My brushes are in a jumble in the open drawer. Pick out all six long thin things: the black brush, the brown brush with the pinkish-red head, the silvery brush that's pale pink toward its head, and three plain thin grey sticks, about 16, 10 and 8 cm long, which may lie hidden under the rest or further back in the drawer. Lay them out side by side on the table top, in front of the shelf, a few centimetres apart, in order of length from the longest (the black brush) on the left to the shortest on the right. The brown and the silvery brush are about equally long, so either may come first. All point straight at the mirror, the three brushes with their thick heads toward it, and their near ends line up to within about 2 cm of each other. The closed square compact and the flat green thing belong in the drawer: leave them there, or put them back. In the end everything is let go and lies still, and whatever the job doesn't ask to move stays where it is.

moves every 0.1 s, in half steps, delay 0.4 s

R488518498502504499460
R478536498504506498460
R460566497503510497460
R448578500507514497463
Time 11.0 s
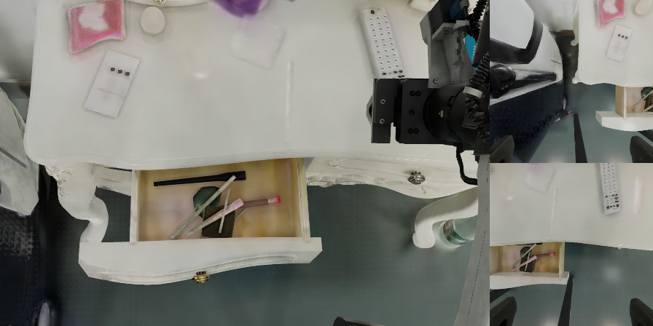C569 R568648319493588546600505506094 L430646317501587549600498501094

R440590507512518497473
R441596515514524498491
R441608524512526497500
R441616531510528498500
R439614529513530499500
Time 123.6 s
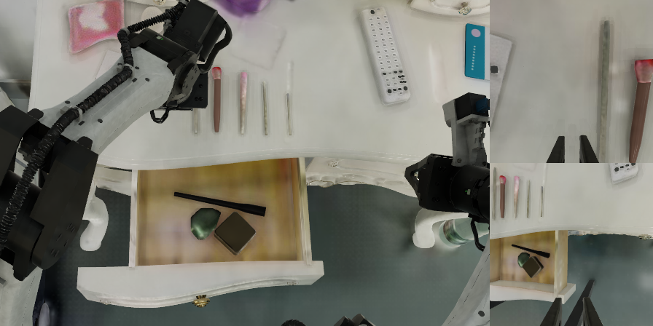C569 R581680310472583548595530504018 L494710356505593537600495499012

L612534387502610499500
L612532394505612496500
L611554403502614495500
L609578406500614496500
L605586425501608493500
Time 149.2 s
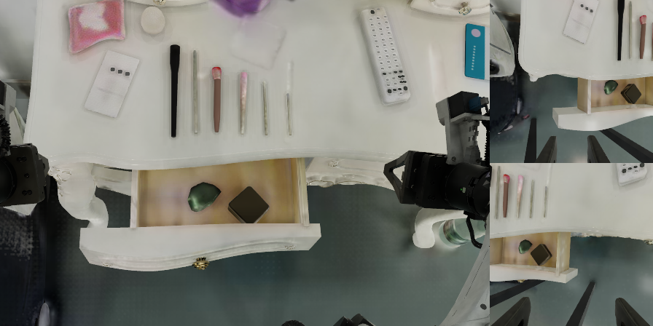C569 R580682312469582548595531508070 L451680312526582551595469501025

R506488500
R504488500
R503488501
R501488502
R502490504
R502490504
R502490504
R502490504
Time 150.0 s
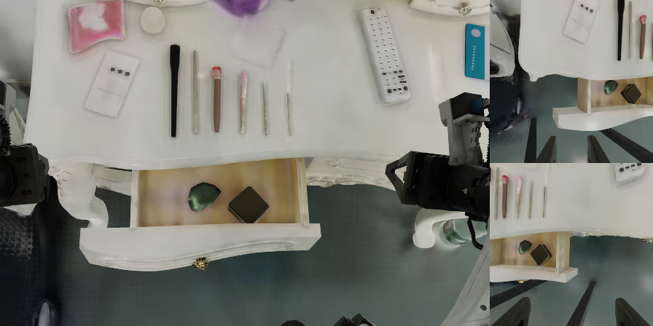C569 R581682311470582549595531506070 L451680312526582551595469501025

R502490504
R501492502
R501494502
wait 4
L520522490489516500540
L539544480477532501540
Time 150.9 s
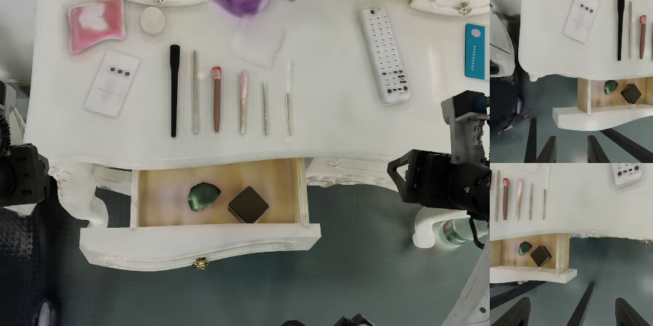C569 R581681312471582549595530506070 L451680312526582551595469501025

L566562471470552506527
L586574463468568511508
L596572465473578518500
L596572471479584524500
L596576471481586527500
L593576473484588530500
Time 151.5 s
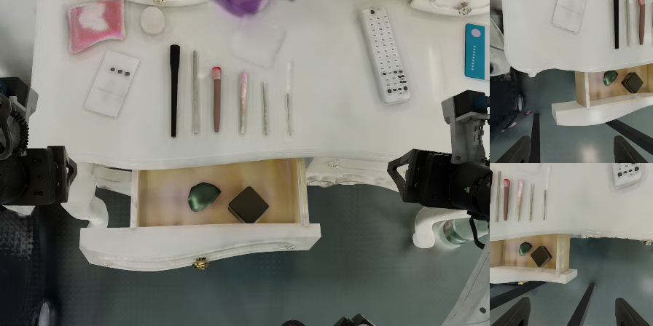C569 R581681312470582550595531506070 L457684312531585542595471489069

L589576474489588532500
L585578476491588536500
L581580476495584536500
L574580476498582538500
L564580476500574537500
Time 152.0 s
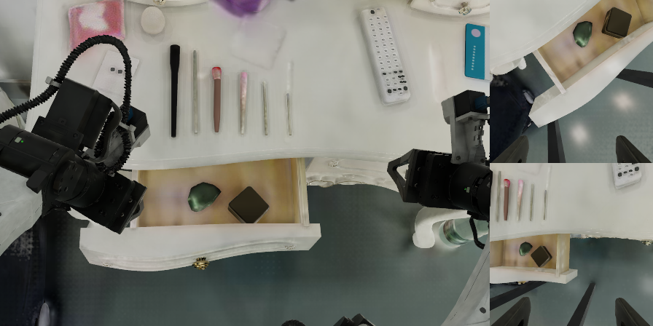C569 R581681312470582550595531506070 L478696307535593513582477447071

L554578480501570534500
L543580483502562532500
L532584483502554532500
L511596478499544530500
L491606473497536529500
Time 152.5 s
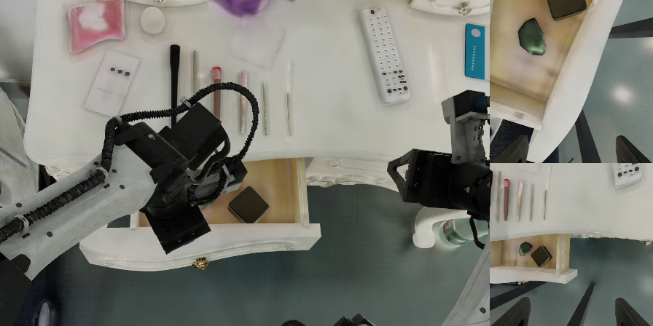C569 R581681312470582550595531506070 L503710303519598495541487410071

L478602477495524526500
L469596478496514521500
L462588477495510519500
L462582475494508517500
L463570474492506518500
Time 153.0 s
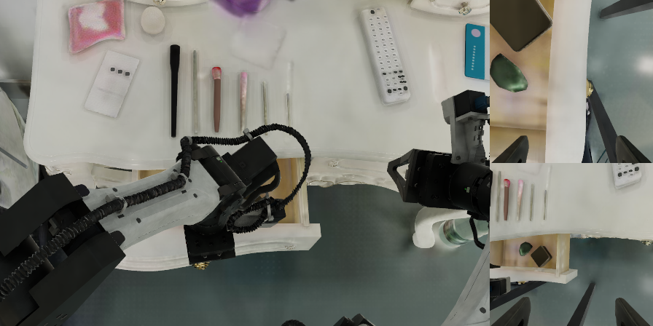C569 R581681312470582550595531506070 L513724300507600494515493401071

L463562474492506518500
L463550472492506518500
L459542469490506519500
L457538468489506520467
L454538467489506522467
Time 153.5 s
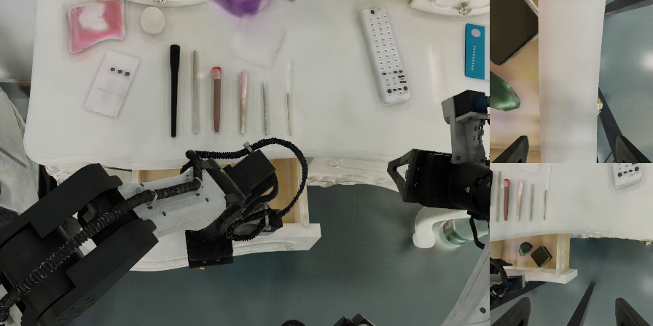C569 R581681312470582550595531506070 L513734301506600495512494401071

L453538465489506522483
L453538465489506522495
L453538465489506522495
L454538467489506522495
L459526463492502518505
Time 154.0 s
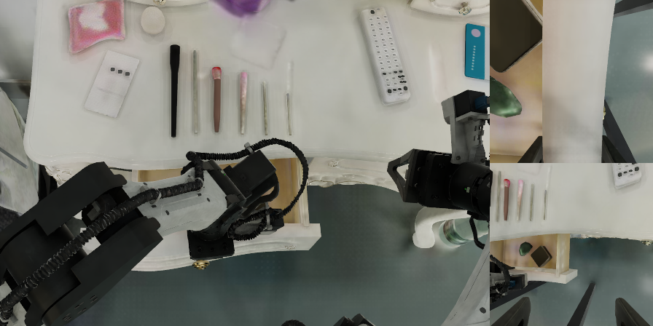C569 R581681312470582550595531506070 L514735302507600496512495401043

L465514462495500513500
L466516453495500515500
L467516445495502515500
L467516445495500515500
L466516449495500515500
L467516455495500515500
L466516460495502515500
L467516466495502515500
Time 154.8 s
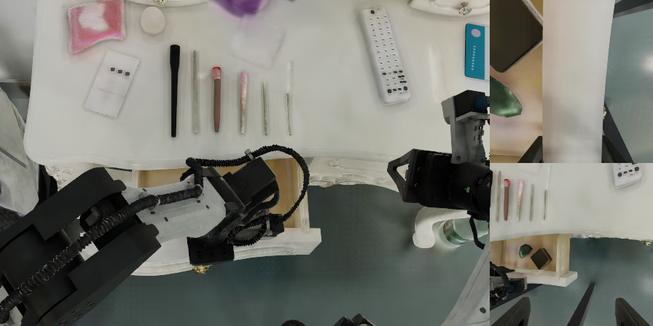C569 R581681312470582550595531506070 L514735299508600496512495401043

L466518471495502515500
L465518471495502515529
L465516471493502516529
L468514474493500516517
L473510481495500513500
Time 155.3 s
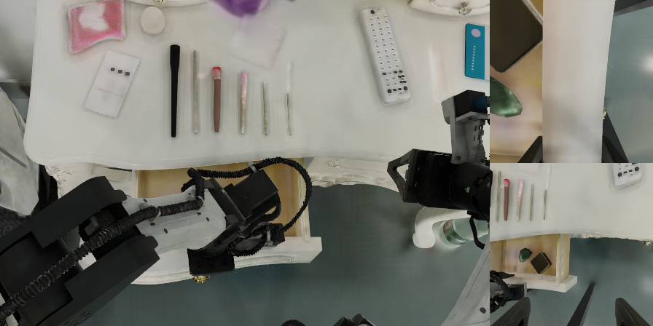C569 R581681312470582550595531506070 L515735296508600496512495401043

L474480485495500513500
L478450488495500513500
L477432486496500512500
L482416488497500510500
L479434487497500510500
L474462483495500513500
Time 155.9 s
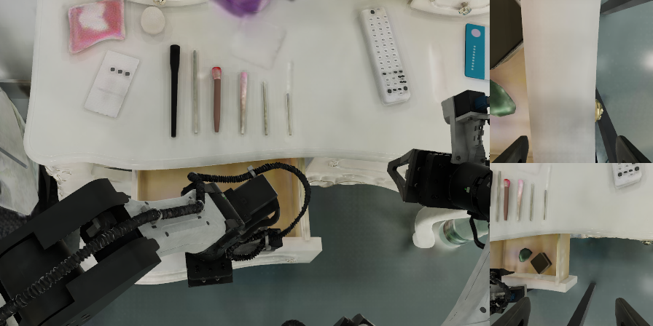C569 R581681312470582550595531506070 L513736294506600495511495401071

L474484485496500510500
L481490490497500508500
L484490492499500507500
L484490492499500507500
L484490492499498507500
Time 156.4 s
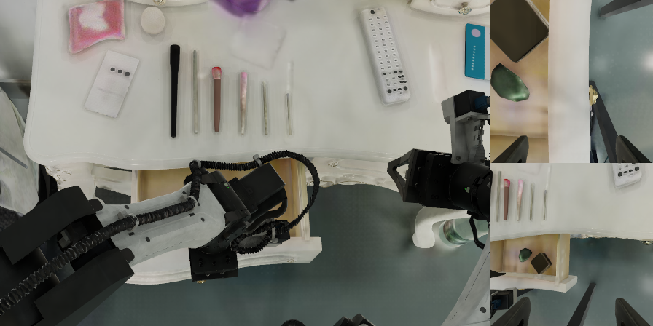C569 R581681312470582550595531506070 L514726295507600496511495401071

L484490492499498507500
L484490492499500507500
L484490492499500507500
L484490492499500507500
L484490492499500507500
L484490492499500507500
L484490492499500507500
L486490493
L491492495
L494494496
L496496495
L498496496
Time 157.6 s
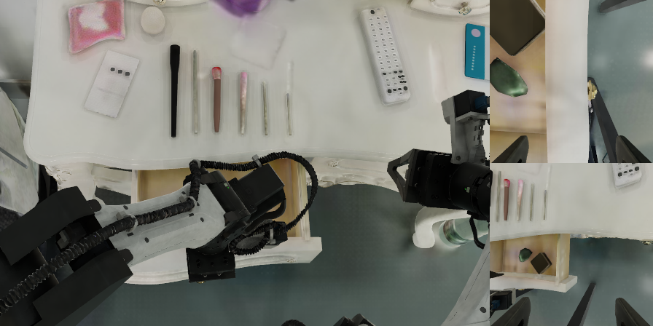C569 R581681312470582550595531506070 L513726294505600496511495401071

hold
hold
hold
hold
L497476499
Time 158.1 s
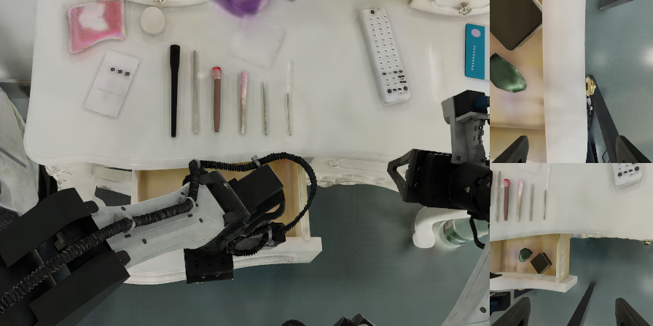C569 R581681312470582550595531506070 L512725294503600495511495401071

L497454499
L482424503495484493500
L464408508492470486500
L426414509486446482500
L397430512483428479500
L383448509481418475500
L385460504480416472500
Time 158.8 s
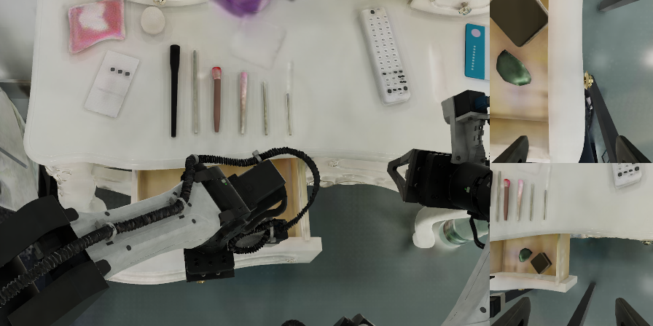C569 R581681312470582550595531506070 L512720294504600496512496401071

L397462507486414467500
L407460514493412462500
L411460519499412461500
L411460526502412462500
L415458535508414462500
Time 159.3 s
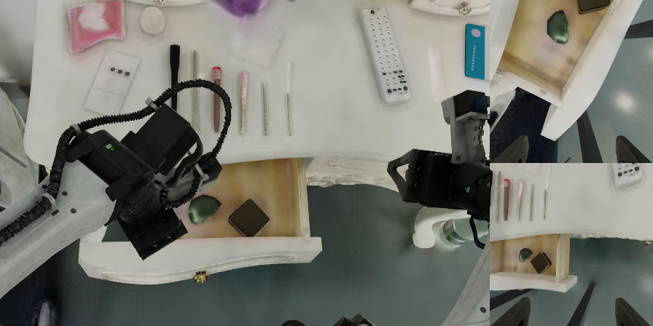C569 R581681312470582550595531506070 L489700301522598504557491418071

L420456541515418463500
L432462539517428467500
L442466539519438473500
L451476539518450480500
L456480542518456486500
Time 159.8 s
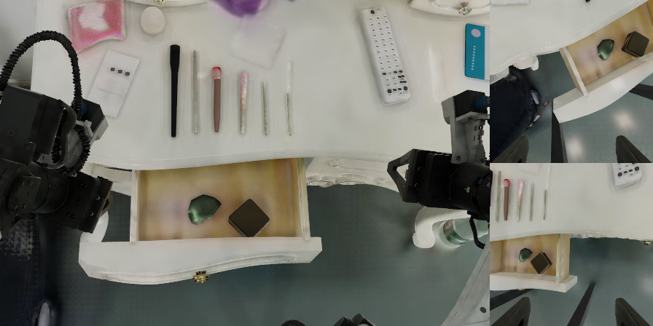C569 R581681312470582550595531506070 L468689307531591526589482458071

L472490537515472489500
L486496534512484493500
L494494528509494494500
L499490524509498496500
L499490524509498496500
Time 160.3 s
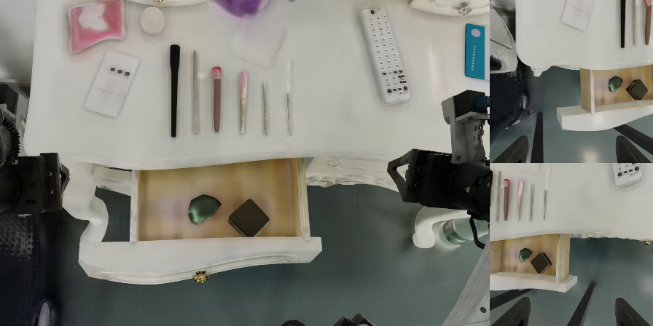C569 R581681312470582550595531506070 L452681309525584547596473498071

L499492524509498496500
L499490524509498496500
L499490524509498496500
L499492524509500496500
L499492524509500496500
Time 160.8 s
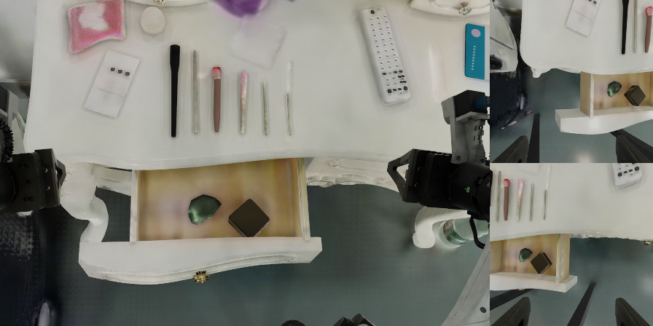C569 R581681312470582550595531506070 L452681310524584549596472501071

L499490524509500496500
L499490524509500496500
L499492524509500496500
L499490524509500496500
L499492524509498496500
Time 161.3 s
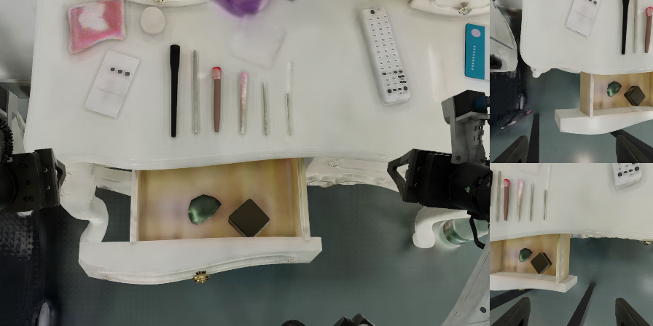C569 R581681312470582550595531506070 L452681310524584549596472501071

L499490524509498496500
L499492524509500496500
L499490524509500496500
L499490524509500496500
L499492524509500496500
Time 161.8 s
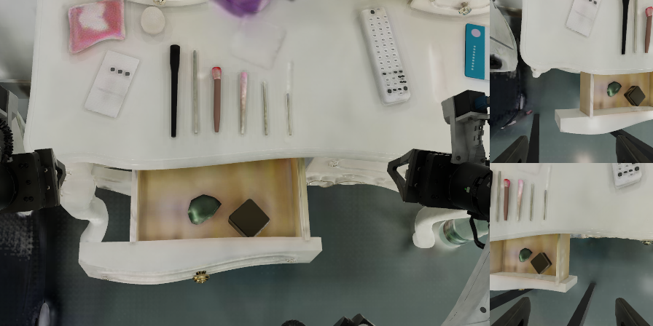C569 R581681312470582550595531506070 L452681310524584549596472501071

L499490524509500496500
L499490524509500496500
L499492524509500496500
L499492524509500496500
L499490524509500496500
L499490524509500496500
L499492524509500496500
done
